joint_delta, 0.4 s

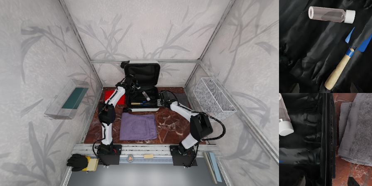R joints 24 96 67 -25 13 17, 408 -164 129, 62 3 -78, 5 -100 1, 53. L joints -18 119 110 -54 15 33, 470 109 173, 35 -38 -86, -80 -59 -6, 63. Camera -113 46 892, 64 1 -77, 1 -100 -1

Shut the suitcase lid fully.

R500500500500500500499 L551449437652585313509
